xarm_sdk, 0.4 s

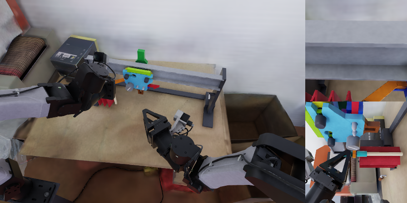R 261 34 142, 74 68 -1, 1 -2 -100, 50. L 375 194 164, 86 -3 -50, -3 -100 0, 14. Camera -49 -39 673, 57 10 -81, 17 -99 0
right.set_servo_cartesian([261.3, 33.8, 141.6, -90.3, -0.9, -47.4])
right.set_gripper_position(460)
left.set_servo_cartesian([375.1, 193.7, 164.4, 179.9, -59.9, -1.7])
left.set_gripper_position(130)

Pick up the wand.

right.set_gripper_position(465)
left.set_servo_cartesian([374.8, 193.6, 163.4, 179.1, -59.9, -1.1])
left.set_gripper_position(249)
